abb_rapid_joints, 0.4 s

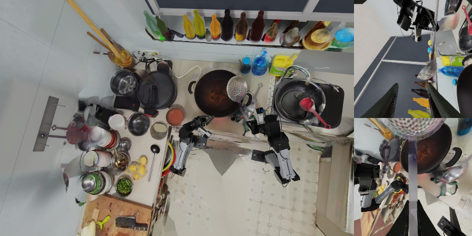R joints 29 68 99 -79 -29 20, 177 -89 372, 28 71 -65, 45 -69 -56, 15. L joints -6 27 35 20 50 73, 166 133 411, 49 -82 30, 23 -21 -95, 57. Camera -16 -7 1622, 11 28 -95, 21 -95 -25
T_ROB_R: MoveAbsJ [29.0,67.6,98.9,-78.9,-28.8,19.5], vmax, fine, tool0;
T_ROB_R: g_MoveTo 15.1;
T_ROB_L: MoveAbsJ [-5.9,26.8,34.6,20.0,49.5,73.2], vmax, fine, tool0;
T_ROB_L: g_MoveTo 57.1;

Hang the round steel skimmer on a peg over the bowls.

T_ROB_R: MoveAbsJ [42.5,71.2,102.9,-70.2,-38.8,22.9], vmax, fine, tool0;
T_ROB_R: g_MoveTo 0.0;
T_ROB_L: MoveAbsJ [-14.0,24.7,27.0,41.8,65.1,89.5], vmax, fine, tool0;
T_ROB_L: g_MoveTo 51.2;
